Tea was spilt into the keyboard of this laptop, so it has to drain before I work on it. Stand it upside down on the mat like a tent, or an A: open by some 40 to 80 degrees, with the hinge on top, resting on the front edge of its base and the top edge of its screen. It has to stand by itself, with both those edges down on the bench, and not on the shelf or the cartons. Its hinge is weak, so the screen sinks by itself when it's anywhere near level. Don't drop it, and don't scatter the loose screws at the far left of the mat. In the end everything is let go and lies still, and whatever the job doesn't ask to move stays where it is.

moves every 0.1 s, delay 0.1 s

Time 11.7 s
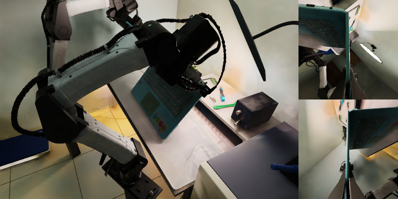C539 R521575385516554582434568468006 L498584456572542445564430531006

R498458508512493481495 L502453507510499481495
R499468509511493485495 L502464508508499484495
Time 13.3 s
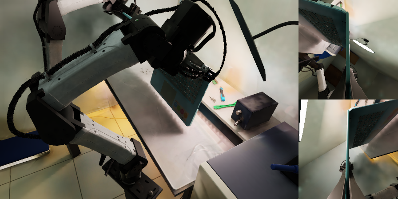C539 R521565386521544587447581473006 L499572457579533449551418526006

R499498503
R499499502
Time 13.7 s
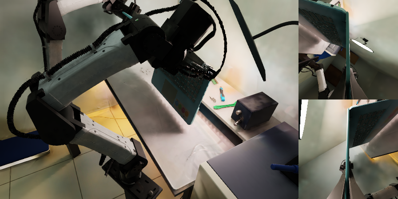C539 R521564387521542588448581473006 L499572458580532449550417526006

L500502500
L500502500
L500503500
L500503499
L500503499
L500503500
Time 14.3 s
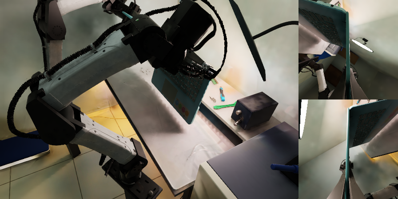C539 R521564387520542589449581473006 L499572458580532449550417526006

L500503499
R498500499501500497495 L498501498502500498495
R495499498503500494495 L497498497503500495495
R492499496505500490495 L494497496505500490495
R489497494507500485495 L493494494507500486495
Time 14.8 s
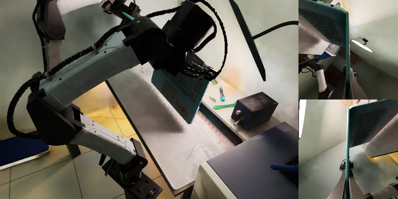C539 R521566387520540589450582474006 L498572458581532450549416525006

R488496492508501481495 L494492493509501482495
R490496492509501479495 L497491494510501480495
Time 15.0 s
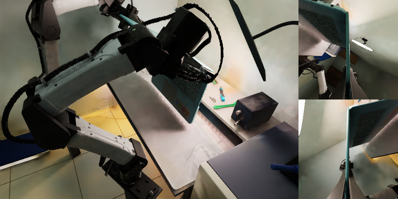C539 R519567386521536591455586476006 L495573457583529452544413523006

R494497494509501481495 L500494495509501481495
R496499496508501483495 L502496497508501483495
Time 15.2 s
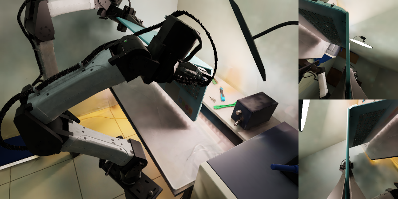C539 R517568385524531592462590480006 L494573456585524453536409519006

R499502498506501487495 L503500498506501487495
R500504498504501490495 L503503499505501490495
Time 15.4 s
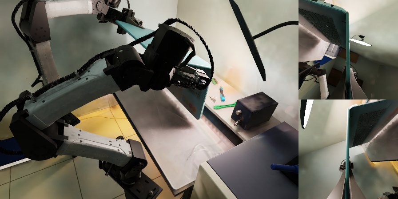C539 R517570385526528593467593482006 L494575456586520453531407517006

R500508498503501492495 L502507498503500493495
R500512498503501494495 L502511498503500494495
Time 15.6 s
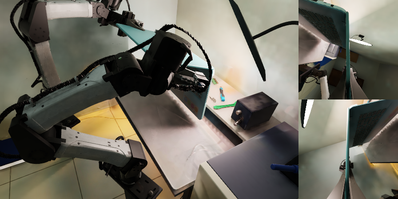C539 R516572385526526593469593482006 L494577456586519453530406517006

R501516498503501495495 L501514498503500495495
R501516499503501495495 L501513498503500496495
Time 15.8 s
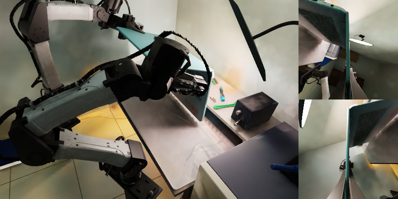C539 R516576385527526593469594483006 L494581456586518453529406517006

R501510499503501496495 L502507498503500496495
R502507499503501495495 L502505498504500496494
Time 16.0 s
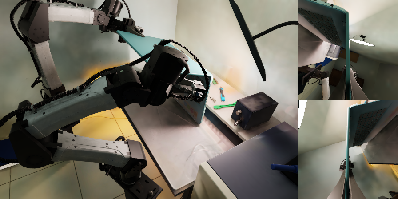C539 R516579385527525593469594484006 L494583456586518453529406516006

R502507499502501496495 L502506497504500497494
R502508499502501496495 L502508497503500498494
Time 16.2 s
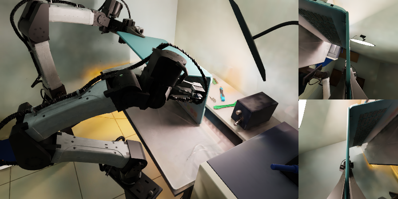C539 R516580385527524593470594485006 L494583456586518453528405515006

R503508499501501497495 L501509497502500498494
R503509499 L501511497
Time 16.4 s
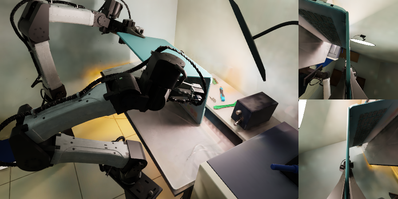C539 R516581385527522594471595486006 L494584456586517453527405514006

R503511499 L501513497
R503513499 L501515496502499500494
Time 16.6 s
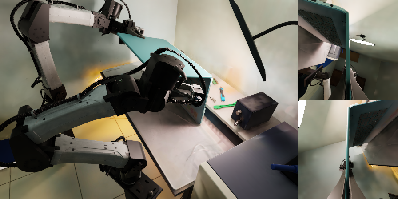C539 R516582385527522594472595486006 L494584456587516453526404514006

R503513499 L501515496
R504512498 L501515496
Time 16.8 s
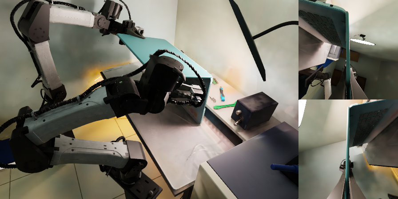C539 R516582385527521594473595487006 L494584456587516453524404513006

R504511499 L501514496
R504511499 L501513496
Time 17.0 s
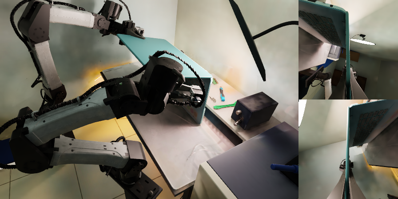C539 R516582385527520594474596487006 L494585456587516453524404512006

R504510499 L501513496
R504510499 L501513496
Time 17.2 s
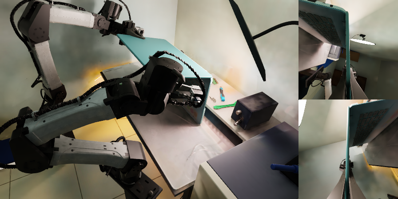C539 R516582385527520594474596487006 L494585456587515453524404512006

R504510499 L501513496
R505510499 L502512497499499503495
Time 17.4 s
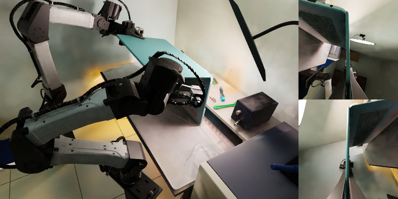C539 R515582385527520594475596487006 L494585456587515453523403512006

R505509499499502502495 L502512498499499504495
R505509499499502503495 L502511499499499504495
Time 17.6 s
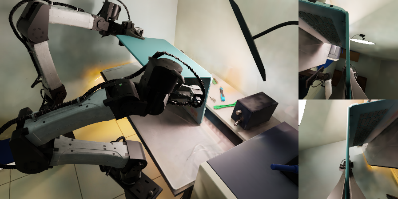C539 R515582385527520594475596487006 L494585456587515453523403512006

R505509499499502503495 L502511499499499504495
R505508499499502503495 L502511499499499504495
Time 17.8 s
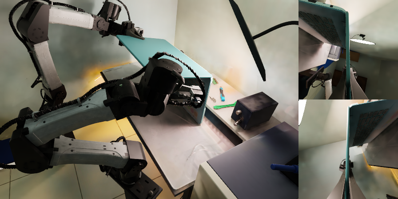C539 R515583385527519594475596487006 L494585456587515453523403511006

R504508499499502503495 L502510499498499504495
R504507499499502503495 L501510499498499504495
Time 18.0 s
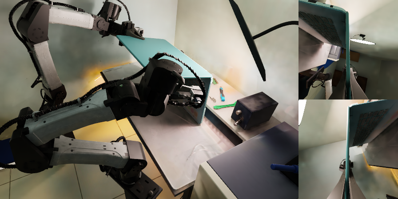C539 R516583385527519594476596487006 L494585456587515453523403511006

R504507499498502503495 L501510499498499504495
R504507499498502503495 L501509499498500503495
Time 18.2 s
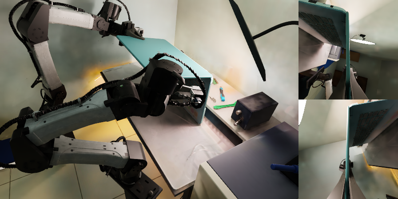C539 R516583385527519594476596487006 L494585456587516454523403511006

R504507499498502503495 L501508498497500503495
R503506499499502503495 L501509498497500503495
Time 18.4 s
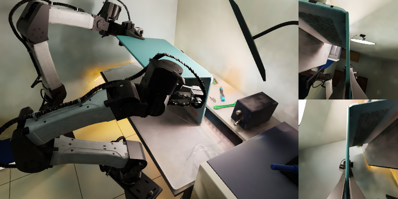C539 R516583385527519594476596487006 L494585456587516454523403511006

R503506498499502503495 L501509498497500503495
R503506498499502503495 L501508498497500503495
R503506499498502503495 L501508498497500503495
R503506499498503503495 L501508499497500503495
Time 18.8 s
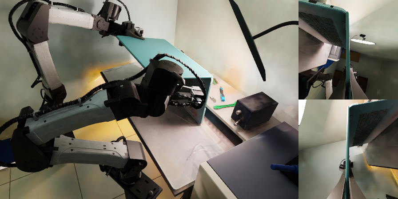C539 R516583385527519595476596487006 L494585456587516454523403511006

R502505499498503502495 L501508499497500503495
R502505499498502502495 L501508499497500503495
R503506499498503503495 L501508499497500503495
R503506499498503503495 L501508499497500503495
R503505499498502503495 L501508499497500503495
R504506499498503503495 L501508499497500503495
R503506499498503503495 L501508499497500503495
R502505499498502502495 L501508499497500503495
R503506499498502503495 L501508499497500503495
R505506498498503503519 L501508499497500503495
R505505496498503502519 L501508499497500503495
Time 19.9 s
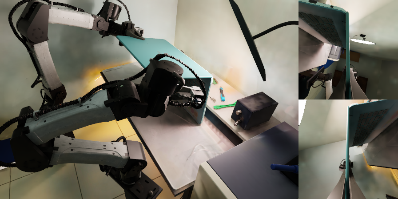C539 R515583385525519595477597487009 L494585456587516454523403511006

R517508487496503508531 L500508499497500503495
R538520476492510520518 L500508499498500502495
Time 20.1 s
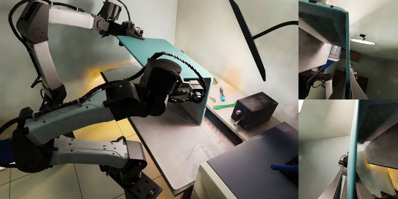C539 R512579386517514598488599488031 L494585456587516454523403511006

R550529473488513531525 L497509498
R551537474484514536516 L494510497499500500495
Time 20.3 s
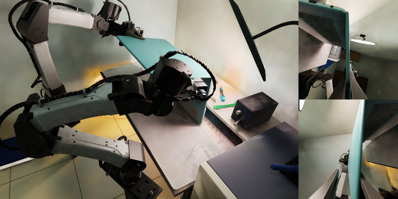C539 R519578382516515597482598488048 L494585456587516454523403510006

R541544478481512538521 L491513496500500498495
R533550481478511540513 L488514495500500496495
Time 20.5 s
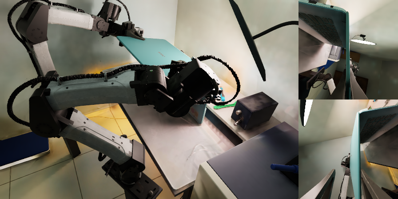C539 R526579381515519597474595485062 L494586455588515455522403509006

R529554483476510541507 L487514495501501495495
R523561486474510546500 L488514495500501495495
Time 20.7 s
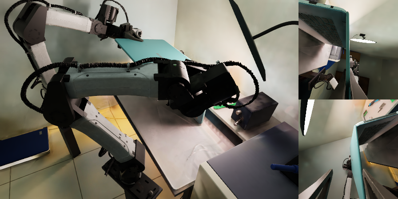C539 R534580380513523597469593482069 L491587454588513455518402507006

R518566489473509549500 L489514496500501495495
R515567491472509551500 L488514496500501495495
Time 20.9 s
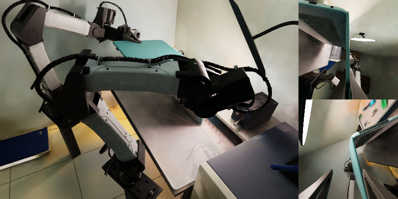C539 R540584380512528595461589478069 L490588453589511455515401505006

R511568495471508552500 L489513496500501495495
R509568495470508553500 L489512496500501496495
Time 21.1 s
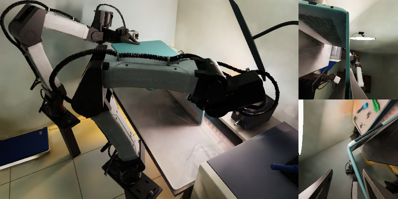C539 R545588382507533594452584474069 L488590452589508456511401504006

R507568496469508553500 L491511497499501497495
R505568496468508553500 L493510497499501498495
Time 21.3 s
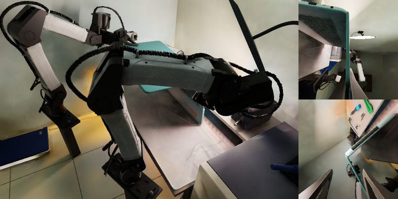C539 R549593385501538592444577469069 L487591452589507456508400502006

R495560491470509547500 L495509499
R491557489470509545500 L496507499497501501495
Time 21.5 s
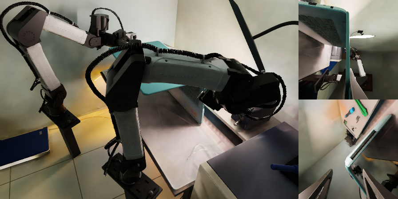C539 R553597388496542591437569465069 L486591451589506456507400501006

R488554487470509544500 L497506500497501501495
R490554488470508543500 L497506500497501501495
